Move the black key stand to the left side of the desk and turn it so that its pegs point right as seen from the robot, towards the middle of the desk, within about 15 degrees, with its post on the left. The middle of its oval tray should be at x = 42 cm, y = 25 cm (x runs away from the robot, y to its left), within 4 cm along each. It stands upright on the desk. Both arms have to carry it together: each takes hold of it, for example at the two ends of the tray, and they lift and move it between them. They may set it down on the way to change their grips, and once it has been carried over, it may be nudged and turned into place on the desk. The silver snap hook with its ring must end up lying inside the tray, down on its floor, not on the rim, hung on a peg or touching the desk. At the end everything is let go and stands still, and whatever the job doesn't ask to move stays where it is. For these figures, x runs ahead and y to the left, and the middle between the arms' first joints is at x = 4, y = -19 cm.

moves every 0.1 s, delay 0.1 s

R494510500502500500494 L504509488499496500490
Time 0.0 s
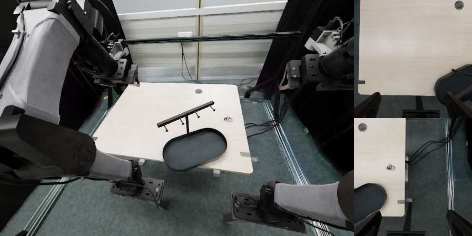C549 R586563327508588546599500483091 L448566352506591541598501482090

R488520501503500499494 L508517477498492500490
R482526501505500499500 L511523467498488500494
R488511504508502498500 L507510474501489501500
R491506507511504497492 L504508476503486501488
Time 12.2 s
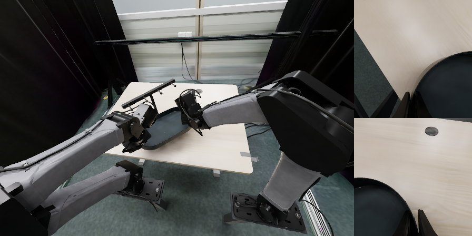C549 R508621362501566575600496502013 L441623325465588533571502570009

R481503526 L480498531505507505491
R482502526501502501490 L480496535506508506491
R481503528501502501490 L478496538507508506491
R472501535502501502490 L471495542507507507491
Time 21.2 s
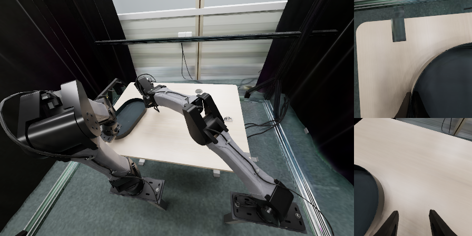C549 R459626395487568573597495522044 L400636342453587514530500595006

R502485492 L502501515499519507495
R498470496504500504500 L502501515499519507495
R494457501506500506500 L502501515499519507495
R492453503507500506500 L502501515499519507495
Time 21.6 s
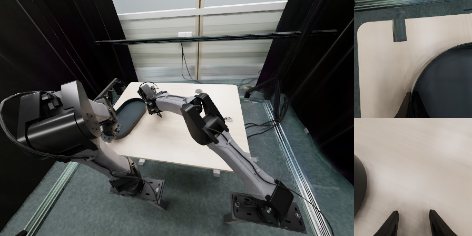C549 R462633392490571570597492523044 L400636342453587515530500595006

R493458502506500506500 L502501515499519507495
R493462502506500505500 L502501515498519507495
R494463501505500505500 L502501515498519507495
R494467501505500504500 L502501515498519507495
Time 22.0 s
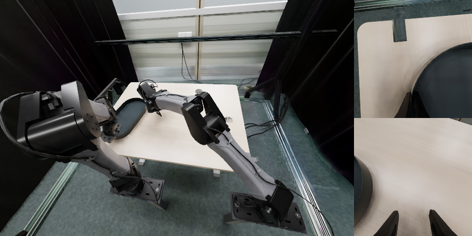C549 R461628393488569571597494523044 L400636342453587515530500595006

R497476501503501503500 L502501515498519507495
R499490501 L502501515498519506495
R501501501 L502501516498519506495
R502504501 L502501515498519506495
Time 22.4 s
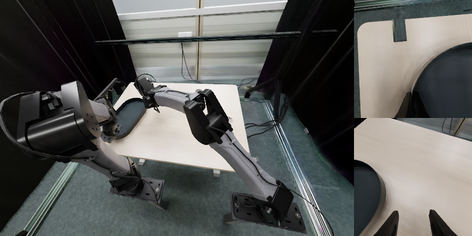C549 R459621393485566574597496523044 L400636342453587515530500595006

R502505501 L502501516498519506495
R502506501 L502501516498519507495
R503508500 L502501516498519506495
R504510500 L502501516498519506495
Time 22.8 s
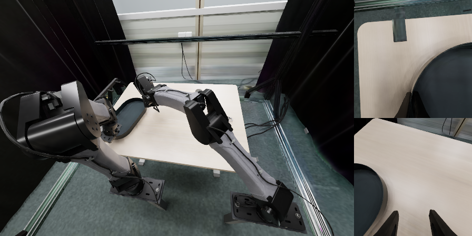C549 R458619394484565575597498522044 L400636342453587515530500595006

R504514499498500497500 L502501515498519506495
R504513499498500497500 L502501516498519506495
R503513499499500497500 L502501515498518506495
R503512499 L502501515498518506495
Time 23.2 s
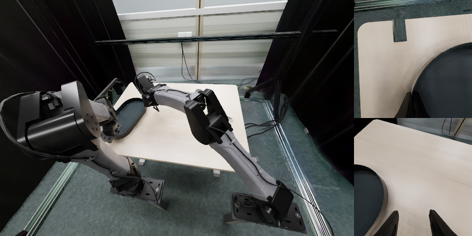C549 R459619393485565575597497522044 L400636342452587515530500595006

R503512499 L502501515499518506495
R502512499 L502501515498518506495
R502512499 L502501515498518506495
R501510499 L501501515498518506495
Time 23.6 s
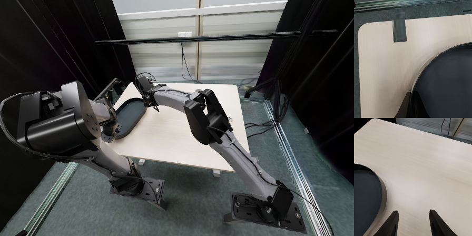C549 R459620393486566574598496522044 L400636342452586515530501595006

R501506500 L502502515498518505495
L502502515498518505495
R499497502 L502502515499518505495
R498496501 L502502515498518505495
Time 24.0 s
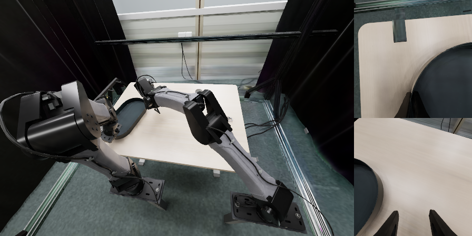C549 R460623393487567573597495522044 L400636342452586515530501595006

R498496501 L502502515498518505495
R513494497500496501500 L502499516498518505495
R527493493499492501500 L503497516499518505495
R522487491499492502500 L503497516498518505495
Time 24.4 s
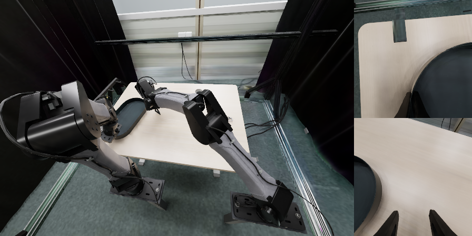C549 R466633388490573568596489526044 L400636342452586515530501595006

R522457500504490508500 L505496517498517505495
R519438504507488512500 L506495518499516505495
R515445499506489510500 L506495519499516504495
R516449499505488509500 L508495520500515503495
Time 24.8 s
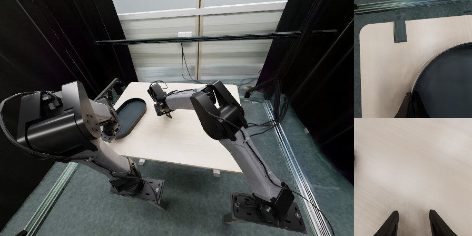C549 R476630387486573567595490531044 L400636342450586514529502596006

R518456495504485509500 L510496522500514502495
R514464492502487507500 L510496523500515502495
R519462494503486507500 L512497525500515501495
R520459494504485508500 L514498527500514500495
